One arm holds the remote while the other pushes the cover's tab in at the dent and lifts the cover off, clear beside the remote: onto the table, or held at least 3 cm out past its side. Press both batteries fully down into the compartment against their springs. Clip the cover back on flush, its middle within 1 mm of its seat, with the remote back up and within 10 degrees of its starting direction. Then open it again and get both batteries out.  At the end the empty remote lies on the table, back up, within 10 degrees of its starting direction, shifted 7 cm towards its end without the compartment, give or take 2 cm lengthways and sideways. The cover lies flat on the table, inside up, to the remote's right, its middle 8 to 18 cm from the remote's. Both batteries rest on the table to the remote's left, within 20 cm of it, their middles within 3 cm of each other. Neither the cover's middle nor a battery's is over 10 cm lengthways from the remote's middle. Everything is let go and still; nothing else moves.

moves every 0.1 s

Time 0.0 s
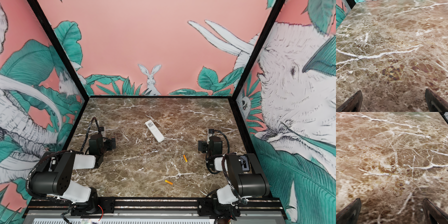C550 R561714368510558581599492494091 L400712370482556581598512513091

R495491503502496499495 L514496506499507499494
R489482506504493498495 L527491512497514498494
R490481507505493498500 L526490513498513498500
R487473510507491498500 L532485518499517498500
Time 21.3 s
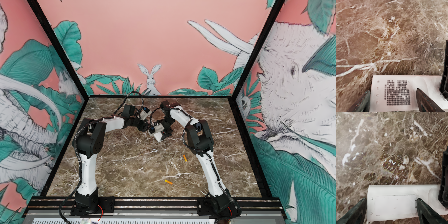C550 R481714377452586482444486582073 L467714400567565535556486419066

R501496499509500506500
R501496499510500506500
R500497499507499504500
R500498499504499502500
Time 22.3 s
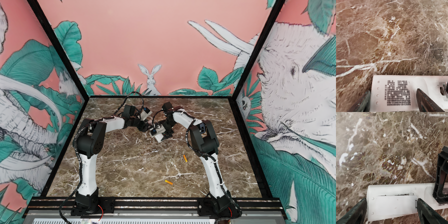C550 R481714376447584490446476581074 L467714400567565535556486419066

hold
hold
hold
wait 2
R501500499500500500514
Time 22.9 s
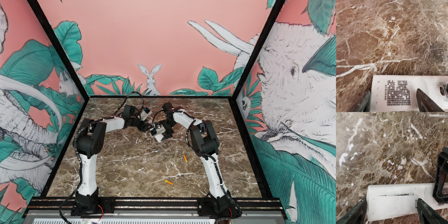C550 R481714376447584490445476580076 L467714400567565535556486419066

R501500500500500500509
R500498501
R498493503
R498494501
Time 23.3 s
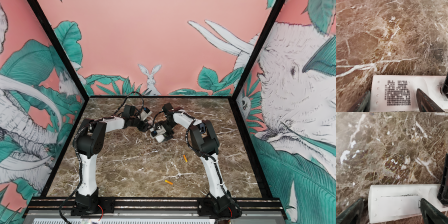C550 R482715376448585490444475579083 L467714400567565535556486419066

R498494501
R498494501
R497486502
R497479502
R497472502
R497467502499503501500
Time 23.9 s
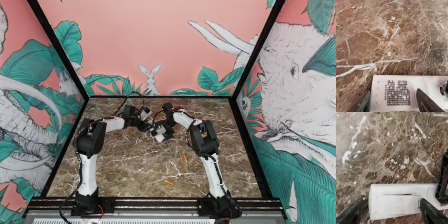C550 R482713376449585489444476579083 L467714400567565535556486419066

R497471502499503502500
R497475503500502502500
R497478504501502502500
R496479504501502503500
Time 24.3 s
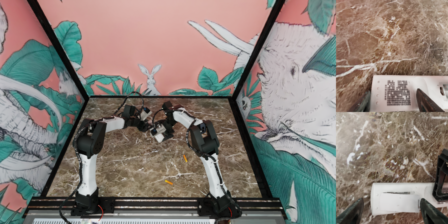C550 R482712375450585488443478579083 L467714400567565535556486419066

R496480504501503503500
R496480504501503503500
R495480504501502503500
R495481504501502503500
R495480504501502503500
R495481504501503503500
R495480504501503503500
R496481504501502503500
R496480505501502503500
R496481504501502503500
R500500500500500500500
hold
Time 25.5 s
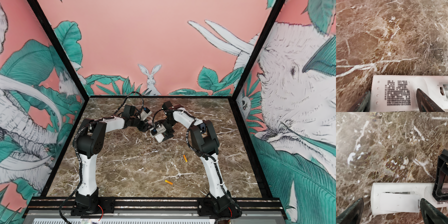C550 R482712375450586488443477579083 L467714400567565535556486419066

hold
R500497500
R500496499
R500495499
R499496500499502500507
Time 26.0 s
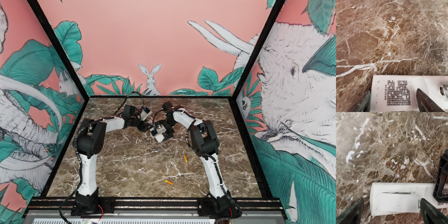C550 R482712375450586488442477578084 L467714400567565535556486419066

R499496501499502500507
R499495501499502501505
R498494503
R497494502
R497494502
R497494502
R497494502
R497494502
R497494502
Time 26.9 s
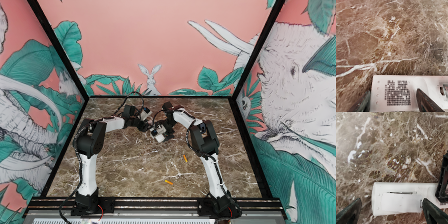C550 R483713375450586488442478578090 L467714400567565535556486419066

R497494503
R497494502
R497494502
R497494502
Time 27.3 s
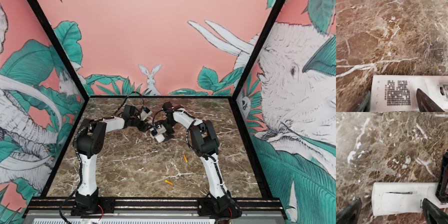C550 R483713375450586488443478579090 L467714400567565535556486419066

R497494502
R496494505502500502500
R495494507503500502500
R496495507503500502500
R496496506503500502500
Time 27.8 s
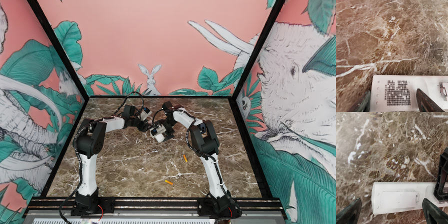C550 R483712375450586488443478579090 L467714400567565535556486419066

R496497505503500502500
R496497505503500502500
R497497505503500502500
R497497506503500502500
R497497506503500502500
R496498505503500502500
R496497505503500502500
R496497505503500502500
R497497506503500502500
R497497506503500502500
R496497505503500502500
R496484506504500503495
R497471506505501503495
R497458507506501504495
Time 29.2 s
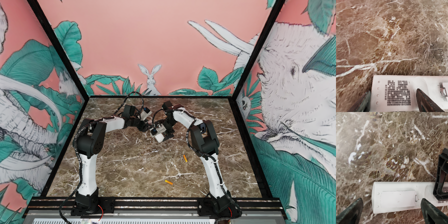C550 R483711375450586488444479580085 L467714400567565536557486419066

R497447507507502504500
R497447506507503505500
R498454504505504504500
R499470500502509504500
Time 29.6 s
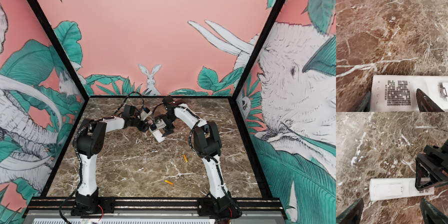C550 R482699376448585492447475581084 L467714400567565536557486419066

R500483499499515504500
R499489499498520506500
R496488504500523507500
R493485510502525509500
